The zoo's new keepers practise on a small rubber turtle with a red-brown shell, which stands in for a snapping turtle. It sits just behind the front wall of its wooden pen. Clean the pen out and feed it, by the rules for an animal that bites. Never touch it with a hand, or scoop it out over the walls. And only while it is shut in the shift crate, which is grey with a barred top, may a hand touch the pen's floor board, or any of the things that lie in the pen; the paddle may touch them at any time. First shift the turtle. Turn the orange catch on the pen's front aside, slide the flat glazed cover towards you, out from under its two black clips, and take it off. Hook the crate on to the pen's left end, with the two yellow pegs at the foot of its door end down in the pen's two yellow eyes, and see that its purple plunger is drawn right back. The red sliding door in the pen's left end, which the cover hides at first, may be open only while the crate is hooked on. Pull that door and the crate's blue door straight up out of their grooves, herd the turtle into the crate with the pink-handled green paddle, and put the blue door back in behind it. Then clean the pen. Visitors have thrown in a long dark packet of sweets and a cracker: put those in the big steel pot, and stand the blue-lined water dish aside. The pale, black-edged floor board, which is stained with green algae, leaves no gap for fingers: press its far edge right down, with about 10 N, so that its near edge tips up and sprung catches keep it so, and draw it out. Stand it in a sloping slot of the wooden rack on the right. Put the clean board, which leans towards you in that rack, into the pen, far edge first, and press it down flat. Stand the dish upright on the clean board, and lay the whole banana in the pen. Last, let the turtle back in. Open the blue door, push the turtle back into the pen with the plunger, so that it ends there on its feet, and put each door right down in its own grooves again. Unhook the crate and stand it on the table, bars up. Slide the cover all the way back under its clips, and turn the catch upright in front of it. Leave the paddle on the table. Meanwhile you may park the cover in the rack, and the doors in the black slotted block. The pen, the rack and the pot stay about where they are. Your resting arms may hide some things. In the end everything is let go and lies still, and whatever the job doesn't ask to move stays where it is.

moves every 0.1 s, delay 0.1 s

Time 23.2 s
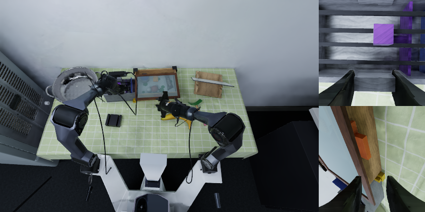C563 R504709362456565562493566425026 L446710379498594534600499509044

R503487501525508491500 L500499499500500500517
R504490500523508489500 L499499499
R504493500520507488500 L498486499
R504494501518507488500 L498472499
